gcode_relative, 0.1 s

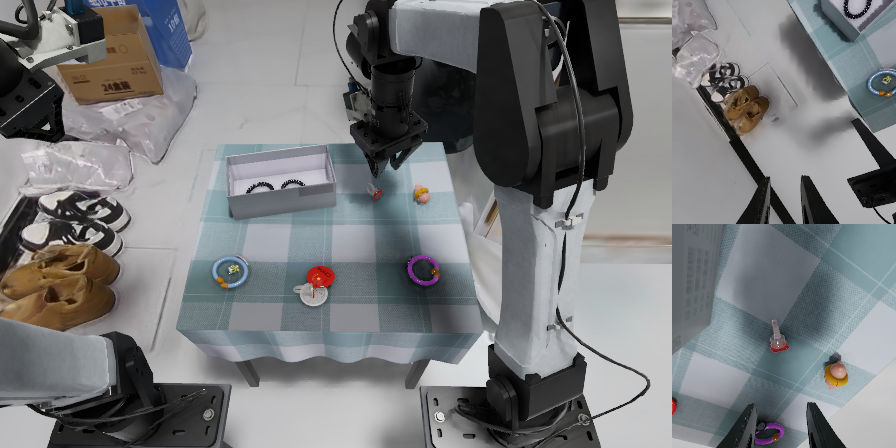R 371 -93 91, 1 -4 -100, 51 -86 4, 36. L 243 311 279, 32 11 -94, -53 -80 -27, 23. Camera -107 -19 571, 60 1 -80, 1 -100 0

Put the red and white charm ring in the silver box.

T1 G91 G1 X1.3 Y0.4 Z-3.7 A-0.1 B0.1 C0.0 S35.8
T2 G91 G1 X0.0 Y0.0 Z0.0 A0.0 B0.0 C0.0 S23.0
